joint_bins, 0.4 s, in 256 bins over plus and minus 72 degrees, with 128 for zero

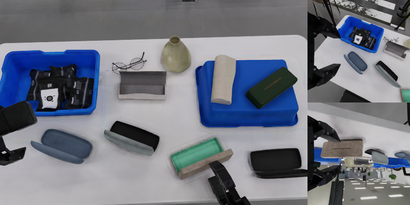R joints 5 -60 69 -123 48 48 -24, 321 -160 77, 90 32 -31, 29 11 95, 76. L joints -5 72 -14 -149 -14 79 -60, 386 333 225, 42 0 -91, -84 -39 -39, 83. Camera 136 7 852, 46 -1 -89, -3 -100 0

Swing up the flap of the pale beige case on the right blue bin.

114 103 125 104 138 125 163 188 128 128 128 128 128 128 128 205
